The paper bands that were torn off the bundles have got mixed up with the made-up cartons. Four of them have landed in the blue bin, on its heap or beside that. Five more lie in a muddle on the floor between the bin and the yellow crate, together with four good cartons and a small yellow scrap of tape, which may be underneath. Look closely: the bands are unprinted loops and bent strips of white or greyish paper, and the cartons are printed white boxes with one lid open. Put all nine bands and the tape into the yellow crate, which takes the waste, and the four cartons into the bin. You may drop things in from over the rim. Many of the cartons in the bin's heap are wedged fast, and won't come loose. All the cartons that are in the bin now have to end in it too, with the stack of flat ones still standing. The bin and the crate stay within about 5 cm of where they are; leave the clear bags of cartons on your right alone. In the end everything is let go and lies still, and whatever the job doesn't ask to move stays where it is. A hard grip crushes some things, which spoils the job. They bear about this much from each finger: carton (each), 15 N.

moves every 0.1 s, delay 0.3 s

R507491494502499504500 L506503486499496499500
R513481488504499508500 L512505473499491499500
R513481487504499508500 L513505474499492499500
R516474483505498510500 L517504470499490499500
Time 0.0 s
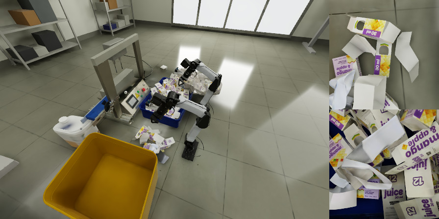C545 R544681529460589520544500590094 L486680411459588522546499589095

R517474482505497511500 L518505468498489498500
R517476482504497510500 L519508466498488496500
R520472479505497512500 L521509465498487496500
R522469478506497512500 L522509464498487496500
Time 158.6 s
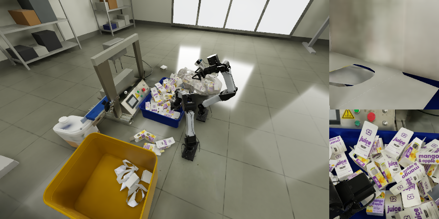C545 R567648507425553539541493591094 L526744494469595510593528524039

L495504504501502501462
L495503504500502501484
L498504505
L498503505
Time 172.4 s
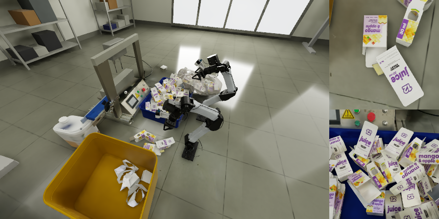C545 R567648507425553539541493591094 L504683394454589504521507597060

L502513501499502493500
L502510501499501494500
L501506500500501496500
L501504500
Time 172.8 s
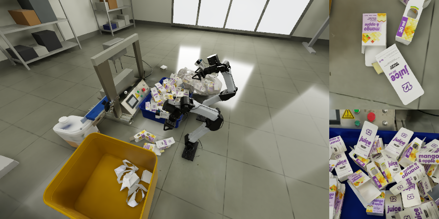C545 R567648507425553539541493591094 L504684394455589504522507597060

L501502500
hold
hold
hold
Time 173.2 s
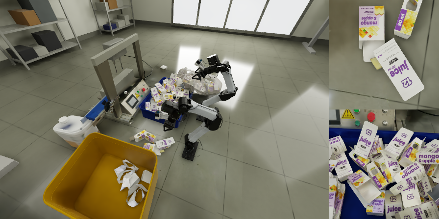C545 R567648507425553539541493591094 L504687394460592504524507597060

L498504501501498499500
L492516502503493496500
L484535504505486490500
L477553506507478486500
L475567508507472483500
L478575508506467482500
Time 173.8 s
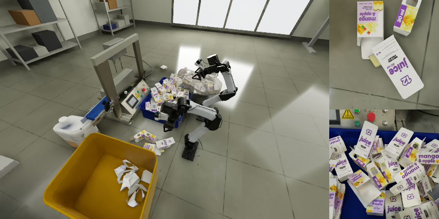C545 R567648507425553539541493591094 L504690394464593504522505597060

L485574507504465484500
L492565505502465488500
L496553504500469492500
L497536503500476495500
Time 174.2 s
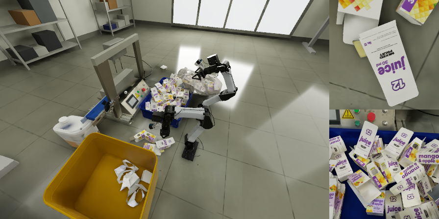C545 R567648507425553539541493591094 L501714397490599502500498600060

L495518502499484499500
L493506501500490502500
L495502500499494502500
L498501500499496500500
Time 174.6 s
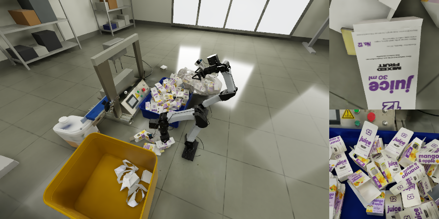C545 R567648507425553539541493591094 L501731398502600500474500597060

L500501499499497499500
hold
hold
hold
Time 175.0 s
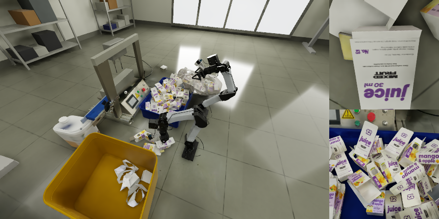C545 R567648507425553539541493591094 L500731398500600501469499595060

hold
hold
hold
hold
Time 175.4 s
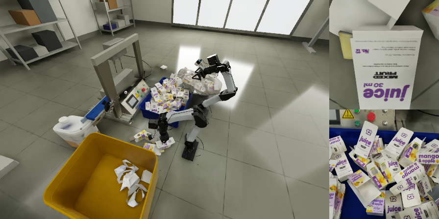C545 R567648507425553539541493591094 L500732398501600501468499595060

L501509499500500500527
L501518500500501500527
L501526500500501500514
L499529500
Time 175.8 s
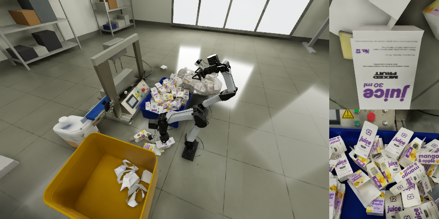C545 R567648507425553539541493591094 L500732398501600501467499595067

L495528500
L493525501500501504500
L492521501500501504500
L492517501500501504500
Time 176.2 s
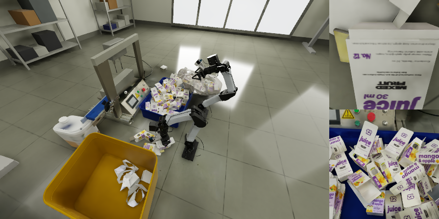C545 R567648507425553539541493591094 L502738398504600500467501595087

L493514500500500503500
L495512500
L496511500
L497511500
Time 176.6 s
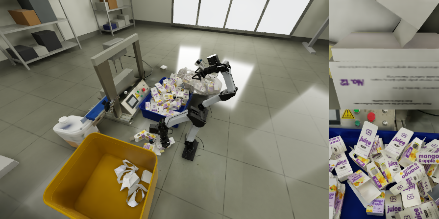C545 R567648507425553539541493591094 L501746398503600501468500595087

L498512500
L498510500
L498507500500501502495
L498504500500501502495
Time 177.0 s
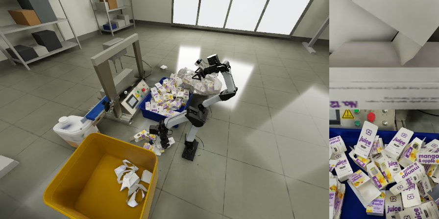C545 R567648507425553539541493591094 L501749398502600501468500595087

L499502500500501502495
L499502499500501501495
L500502499500501501495
L500501500500501501495
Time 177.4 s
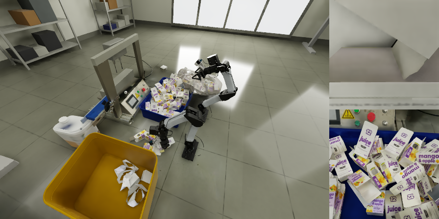C545 R567648507425553539541493591094 L500750398502600501467500595082

L500501500500500501495
L499499500500500501495
L499499500500500501495
L499499500500500500495
